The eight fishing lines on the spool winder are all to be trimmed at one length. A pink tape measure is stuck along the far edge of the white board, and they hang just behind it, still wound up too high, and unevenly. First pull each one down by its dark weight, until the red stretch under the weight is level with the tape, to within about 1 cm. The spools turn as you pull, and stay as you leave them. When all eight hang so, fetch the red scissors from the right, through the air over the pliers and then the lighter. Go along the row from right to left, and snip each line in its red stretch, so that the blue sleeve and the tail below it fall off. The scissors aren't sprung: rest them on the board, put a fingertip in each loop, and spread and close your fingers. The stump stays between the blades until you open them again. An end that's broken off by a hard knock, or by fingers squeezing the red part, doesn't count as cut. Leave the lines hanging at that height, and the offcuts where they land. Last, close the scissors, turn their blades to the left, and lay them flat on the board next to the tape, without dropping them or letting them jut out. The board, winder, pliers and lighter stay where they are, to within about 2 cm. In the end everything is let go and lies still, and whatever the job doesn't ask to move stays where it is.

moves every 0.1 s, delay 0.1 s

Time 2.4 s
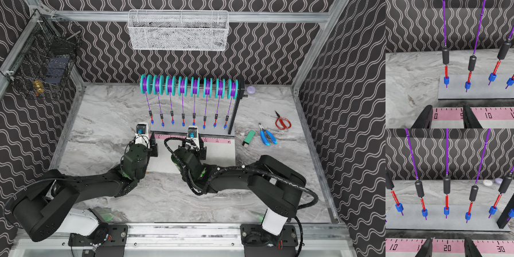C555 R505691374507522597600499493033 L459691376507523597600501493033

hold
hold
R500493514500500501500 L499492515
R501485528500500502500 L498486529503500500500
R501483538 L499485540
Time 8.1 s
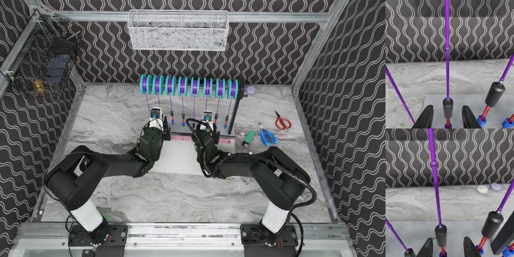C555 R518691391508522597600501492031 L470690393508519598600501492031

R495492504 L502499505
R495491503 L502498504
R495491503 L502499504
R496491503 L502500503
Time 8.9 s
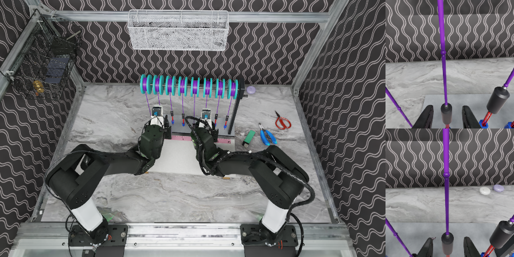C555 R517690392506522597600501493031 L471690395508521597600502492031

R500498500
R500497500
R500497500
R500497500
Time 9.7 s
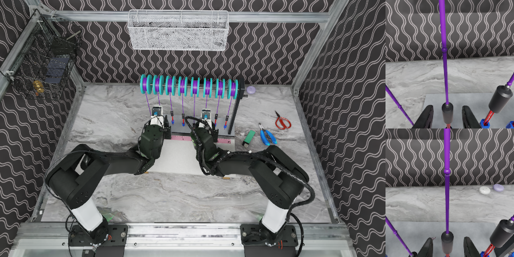C555 R517691392506523597600500493031 L471690395507522597600502492031

R500497500
R500497500
R500498500
R500498500
hold
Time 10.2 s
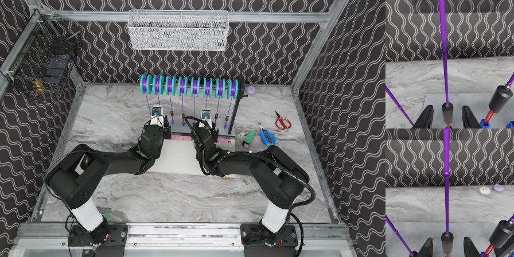C555 R517690392506522597600500493031 L471690395507522597600502492031

hold
R500499500501500501476 L501499500501500499476
R500499500501500501476 L501499500501500499476
R500499500501500501488 L500499500501500499489
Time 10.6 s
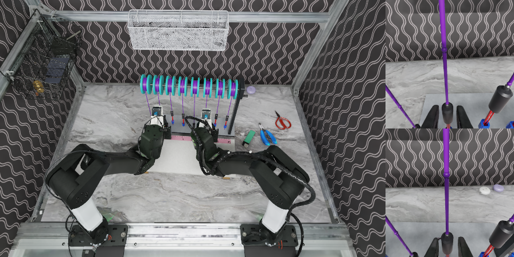C555 R517690392506522597600500493015 L471690395507522597600502492015

hold
hold
hold
R500511500 L500510499
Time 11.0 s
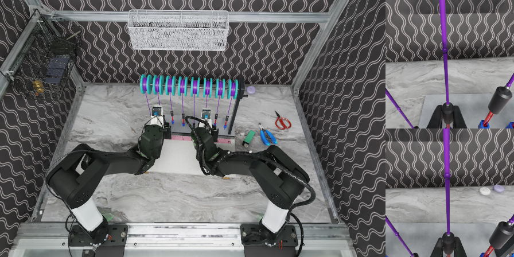C555 R517690392506522597600501493011 L471690395508521597600502492010

R500523499 L500520499
R500537499 L499533499
R501552498497500497500 L498541497
R502550498496500497500 L497540495
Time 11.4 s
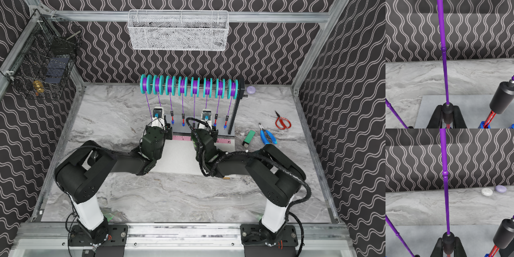C555 R516692393506519598600504493011 L472694396508519598600500492010

R503543497496500497500 L496533495
R503531497497500497500 L496520495
R503524497497500497500 L497511495
R503520497497500497500 L497508495
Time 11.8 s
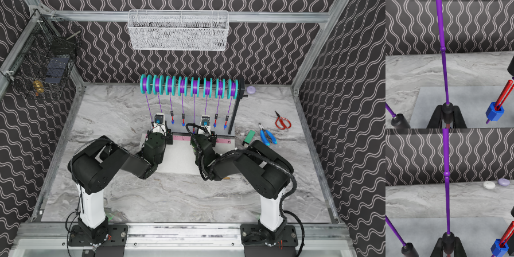C555 R516700393506519598600504494011 L472702396508519598600501492010

R504520496496500496500 L496508495
R504520496496500496500 L497508495
R504520496496500496500 L497508495
R503518497496500496500 L497508496
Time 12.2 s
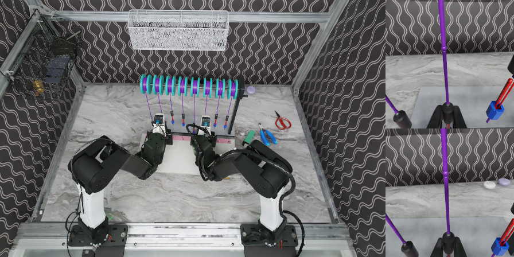C555 R516701393506519598600505494011 L471702396508519598600500492010

R503514498497500497500 L498507497497500502500
R501507487498500498522 L498506486498500501522
R499504475498500499522 L497505475498500501522
R503491472499500500514 L501493472499499501514
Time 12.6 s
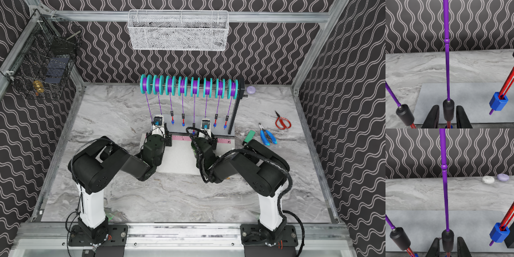C555 R517706390506522597600500494024 L470706393508522597600502492025

R506474475 L510471477502499498500
R519453484502502502500 L519451485502499498500
R527441491502503502500 L522440491
R529442500501503501500 L523440503
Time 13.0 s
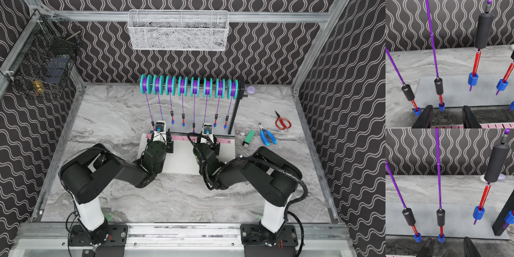C555 R519699383504522597600501496031 L474699386509522597599502490032

R528452508 L522446511
R518478516497501497500 L512472517498497502500
R506490521497499497500 L505491519496498504500
R499496519498498498500 L501500517497499503500
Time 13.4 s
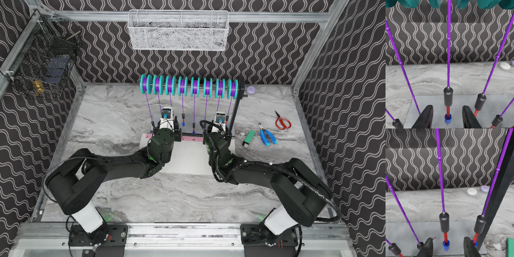C555 R529685386508520598600502491031 L481683389509519598600500491032

R497498517 L501504517497499502500
R496496511 L501501511
R496491508 L503495507
R496488505502499502500 L503492505
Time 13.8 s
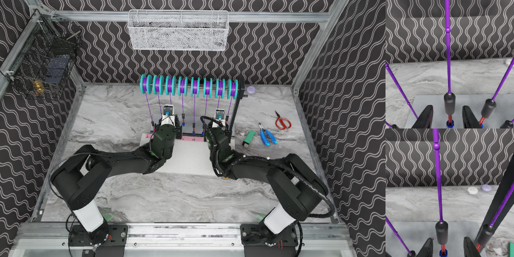C555 R529688390507524597600499493031 L481686392507522597600503492032

R496487505502499502500 L503491505
R497488505 L503491505
R498488505 L503490505
R498490504 L502492504
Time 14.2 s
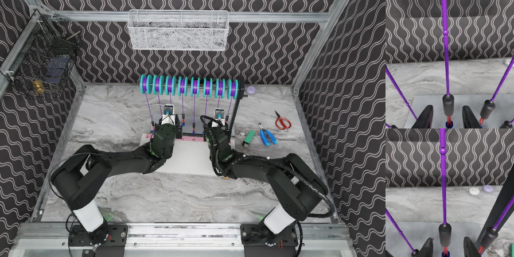C555 R528687390506523597600500494031 L481685393507522597600502492032

R499494501 L501497502
R500497500 L500500500
R500498500
R500497500
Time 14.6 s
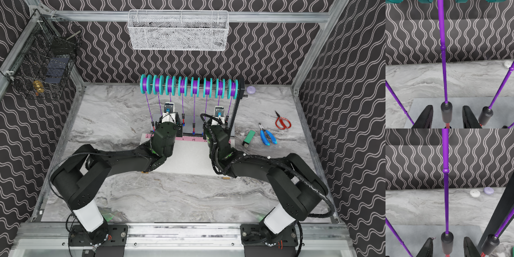C555 R528686391506523597600501494031 L482684394507522597600502492032

R500497500
R500497500
R500497500
R500497500
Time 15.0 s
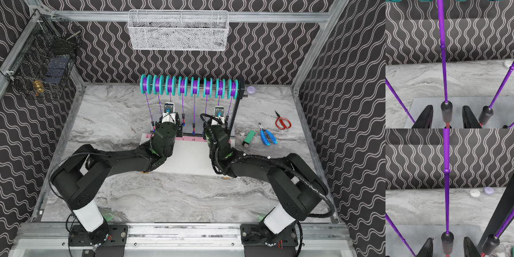C555 R528686391506523597600501494031 L482684394507522597600502492032

R500497500
R500498499
R500498499
hold
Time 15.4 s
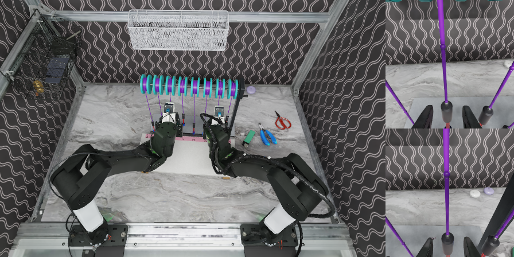C555 R528685391506522597600501494031 L482684394507522597600502492032

hold
hold
hold
hold
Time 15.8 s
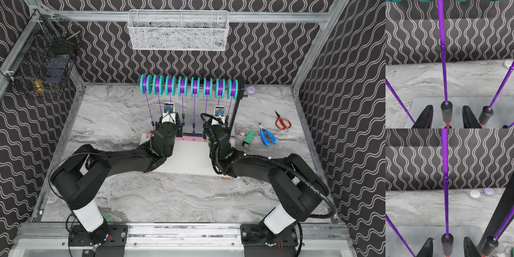C555 R528685391506522597600501494031 L482684394507522597600502492032

hold
hold
R500501500500500500476 L500498500501500500476
R500501500500500500476 L500498500501500500476
R500501500500500500488 L500498500501500500488
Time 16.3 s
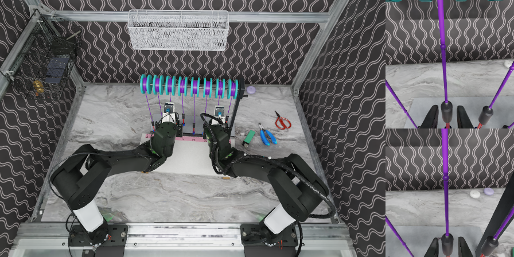C555 R528685391506522597600501494011 L482684394507522597600502492010

hold
hold
hold
R500514500 L500513500
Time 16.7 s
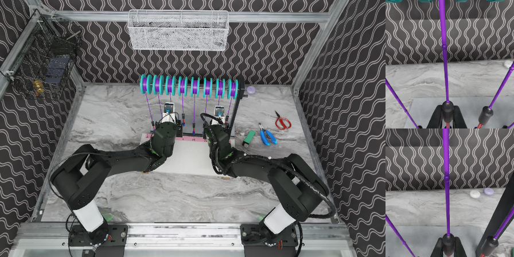C555 R528685391506522597600501494010 L482684394508522597600502492010

R500528500 L500528500
R500545500 L499548499
R501558499 L497563497498500503500
R502554498 L496560496497500503500
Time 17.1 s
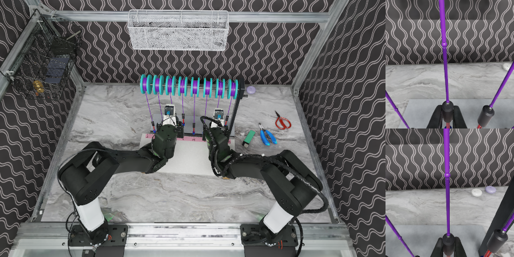C555 R527691392506521598600502494010 L483689395508519598600499492010

R503542498 L495550496497500503500
R502523498 L496531496
R502511499 L496519496
R503506498 L495514496
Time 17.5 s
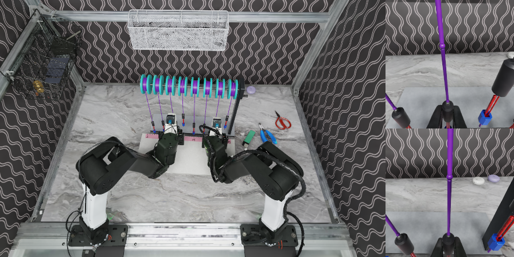C555 R527703391506522597600501494011 L483701395508520598600500492010

R503506498 L495514496498500502500
R502507498 L495514495498500503500
R502507498 L496513496497500503500
R502507499 L497511498497500503500
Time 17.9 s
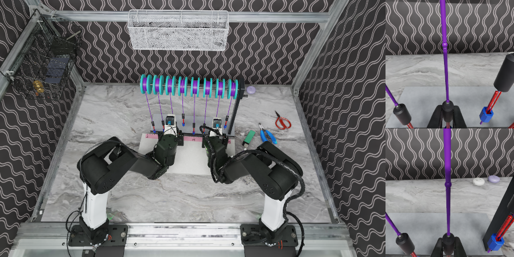C555 R527703391506521598600502494011 L482702394508519598600500492010

R502506499 L498508499498500502500
R501506487499500499522 L497508487498500502522
R500506475498500499522 L497506475498500502522
R504495473499501499514 L502494473499500501514
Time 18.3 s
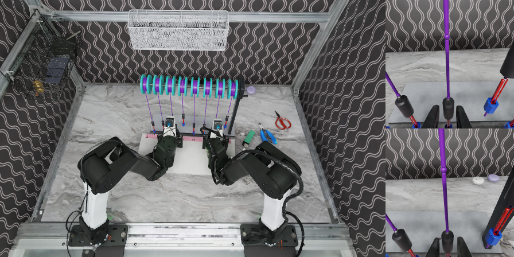C555 R528705389506522597600501494024 L481706392508522597600502492025

R506478477 L511474477502499498500
R518458487502502502500 L520459485502499498500
R526450492501502502500 L524446493502498497500
R527455501 L525443505502498497500
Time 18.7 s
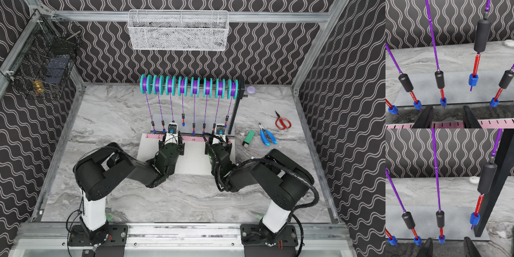C555 R532695383505519598600503494032 L486701385509523597599505490032

R526466509497500498500 L524445513502497497500
R514489516494499495500 L514466518
R503497521494497496500 L507482519
R496500520496496497500 L502493517
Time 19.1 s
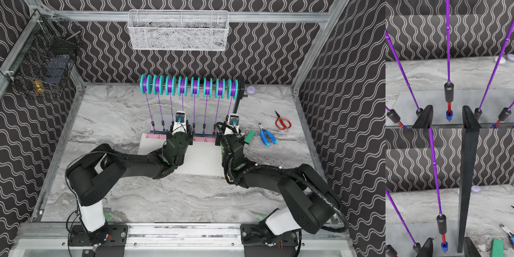C555 R540687386509519598599503490032 L492689389508520598600502491032

R495503518497497498500 L501500517
R495501511498497499500 L502499512
R495496507 L504494508
R496491505 L505489505
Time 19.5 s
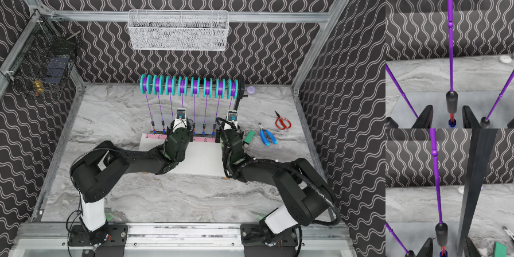C555 R540690390508523597600501492032 L491691392506522597600504493032

R497490505 L505488504
R497490505 L504488504
R498492504 L504488504
R499496501 L503490503
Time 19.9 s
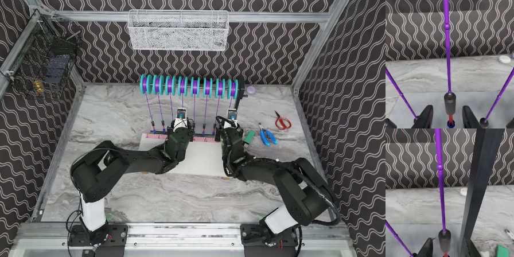C555 R539688391507522597600501493032 L492690393507522597600503492032

L502493502
L500496501
R500497500 L500497500
R500496500 L500497500
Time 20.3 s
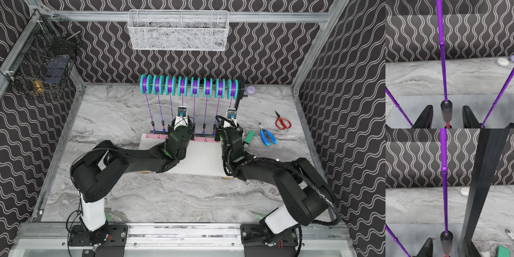C555 R539689391506523597600501493032 L493689394507522597600503492032

R500496500 L500497500
R500497500 L500497500
R500498500 L500497500
L500497500
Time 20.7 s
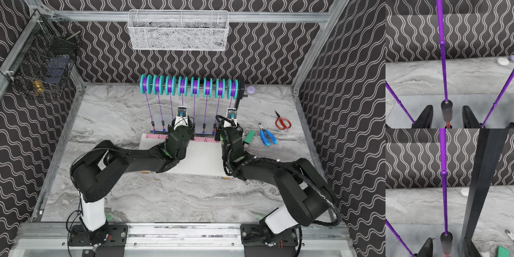C555 R539688391506522597600501493032 L493689394507522597600503492032

L500497500
L500497500
L500497500
L500497500
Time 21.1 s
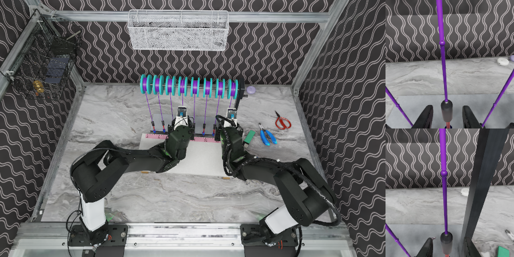C555 R539688391506522597600501493032 L493689394507522597600503492032

L500497500
L500497500
L500498500
L500498500
L500498500
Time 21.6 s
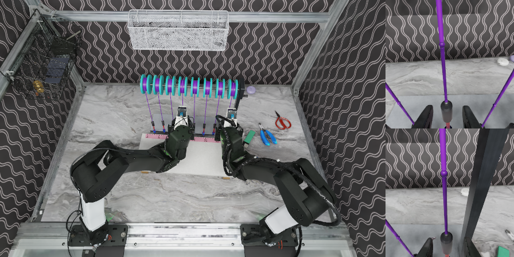C555 R539688391506522597600501493032 L493689394507522597600503492032

L500498500
hold
R500499500500500500476 L500499500500500500476
R500499500500500500476 L500500500500500500476
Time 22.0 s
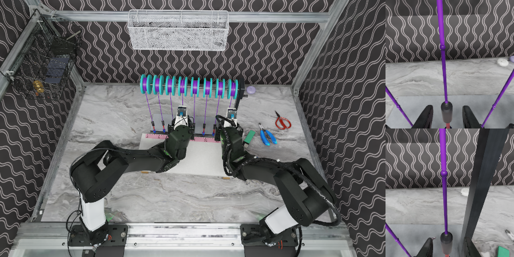C555 R539688391506522597600501493026 L493689394507521597600502492026

R500499500500500500488 L500500500500500500488
hold
hold
hold
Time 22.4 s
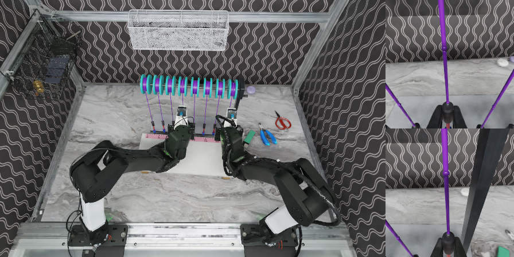C555 R539688391506522597600501493010 L493688394507521597600502492010

R500512500 L500512500
R500524500 L500523500
R500540500 L500537500
R501555498 L499553499
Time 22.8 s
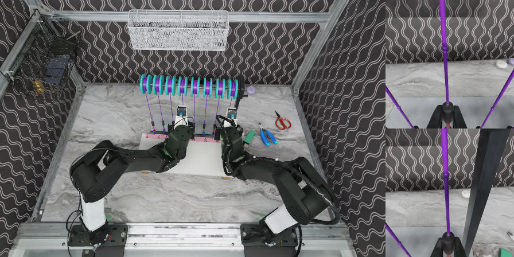C555 R538688392506520598600503493010 L493688394508520598600500492010

R503554496 L497557498498500503500
R504545495 L496553497497500503500
R504528495 L496538496497500503500
R504517495 L496528496498500503500
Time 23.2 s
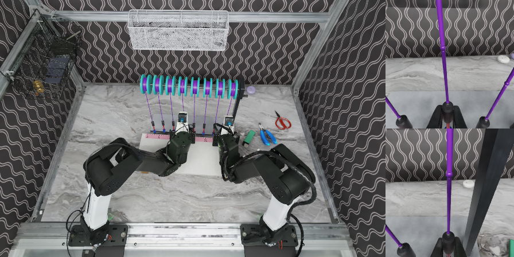C555 R538701392506521598600502493010 L494698395508519598600500492010

R504513495 L495523496497500503500
R504514495 L495523496497500503500
R504515494498500498500 L495523496497500503500
R505515494497500498500 L496523496497500503500
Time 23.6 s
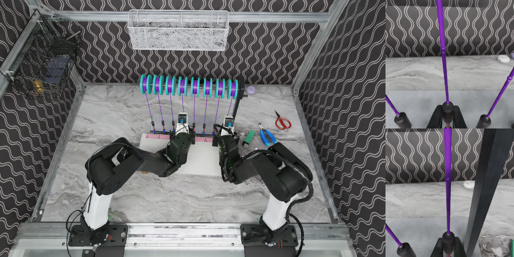C555 R538701392506520598600503493010 L494699394508518598600499492010

R504514495497500498500 L496521497497500503500
R503510497497501498500 L497516498497500503500
R501508486498500499522 L497509487498500502522
R499506475498500499522 L498504476499500501522
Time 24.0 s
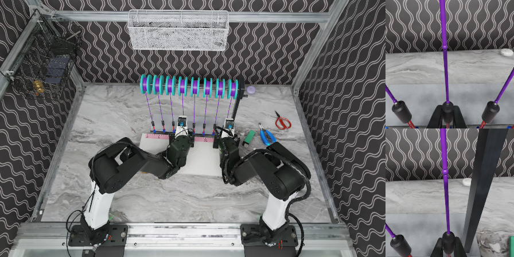C555 R539704391506521598600502493014 L493704393508521598600502492014

R498499470499500499514 L498497470500500500514
R495483473 L502481470502500498500
R498483483503502502500 L502481479
R502489491501503501500 L500482490
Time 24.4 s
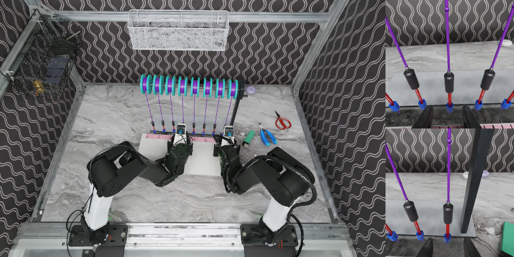C555 R538705383504522597600500496031 L492707385508523597600503491032

R503498496499503501500 L499485497502498498500
R502500496 L498488498
R502498497 L499488498
R501497497 L499488498
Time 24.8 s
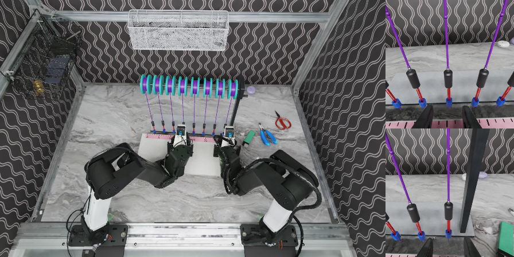C555 R538704382505522597600500495031 L492706384508523597600503491032

R501497498 L500488498
R500499498 L501492498
L501496499
hold
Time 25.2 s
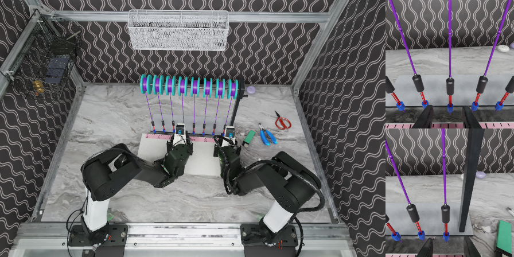C555 R539703381506522597600501493031 L491703384507521597600502492032

hold
hold
hold
hold
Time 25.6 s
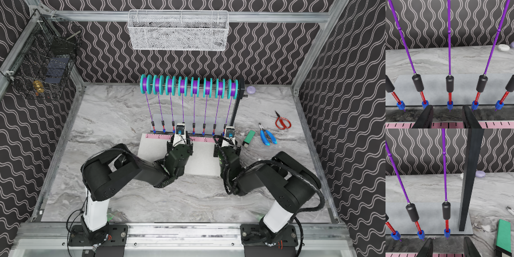C555 R539703381507522597600501493031 L491703384507522597600502492032

hold
hold
hold
hold
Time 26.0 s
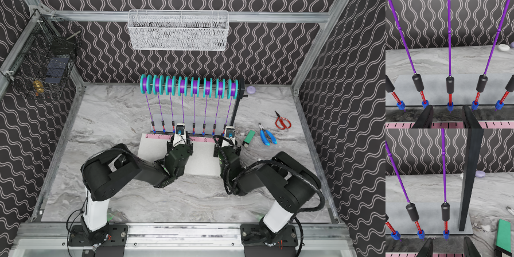C555 R539703381507523597600501493031 L491703384507522597600502492032

hold
hold
R512494492497498499500 L494494491500502500500
R525490484494497499500 L487488482499504501500
R544492496489493499500 L470483477497508501500
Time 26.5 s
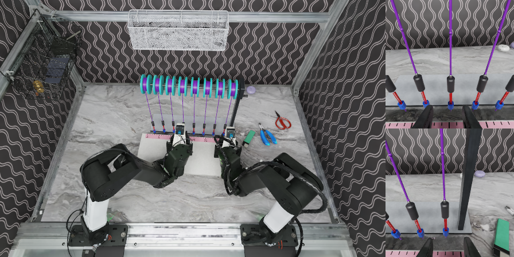C555 R540702379506523597600501494031 L490702383507522597600502492032

R558502515484491497500 L459481477496511501500
R561520530477487494500 L450487483495512503500
R550527536473481494500 L444494491494513505500
R541520540475477497500 L446500493493515506500
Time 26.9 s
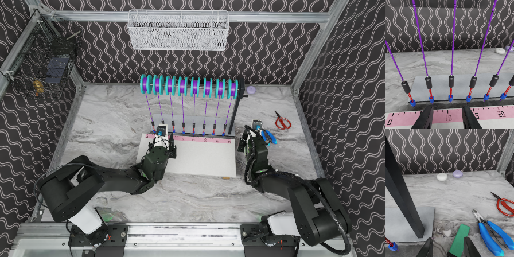C555 R565698384510533594599500489031 L475692376514522596599499486032

R540518541476476499500 L448503492492517507500
R542520538476476500500 L451504490492519507500
R544520537476477500500 L454506489491521507500
R545527533477478501500 L456509487490522507500
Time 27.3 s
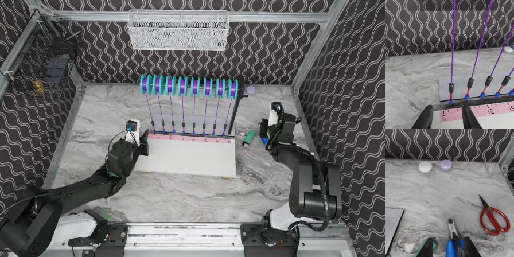C555 R586700399501552586600497500031 L451687376520524595598500480032

R545534528477479501500 L459510486489524506500
R544549519477480502500 L462511484489525505500
R543558513476481503500 L464506484489526503500
R534557505479483503500 L474497487493526502500
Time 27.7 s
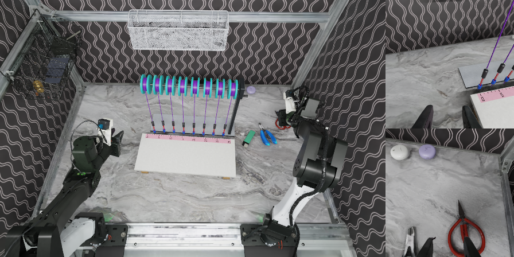C555 R606708412493567574599496514031 L428687374525533591596503472032

R526551501482485503500 L482492489496525501500
R510533495488488504500 L499498491497521500500
R499518494493491505500 L510502492498517499500
R494508494496493505500 L513502494499512498500
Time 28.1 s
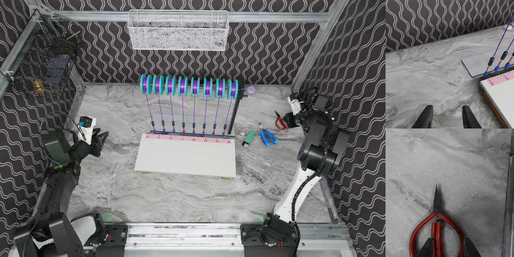C555 R616722414487579560597498524031 L419685372538538584591502458032

R494504496498495505500 L509500497500509499500
R496503498499496505500 L506499500500506499500
R496504499499496505500 L504498501500505499500
R498504499499497504500 L502498502500503499500
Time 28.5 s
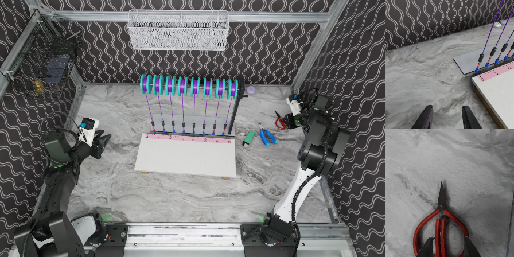C555 R615722414484579559596500527031 L421686371543539582588501453032

R499505498499498503500 L501498501
R499504497
R499502499
hold
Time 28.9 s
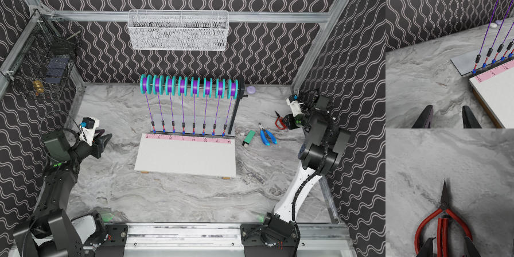C555 R615723413480579558596503529031 L422685371545538581587501451032

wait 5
R496500501500499500500
R492499501500497500500
R492499501
R493499501
R494505500
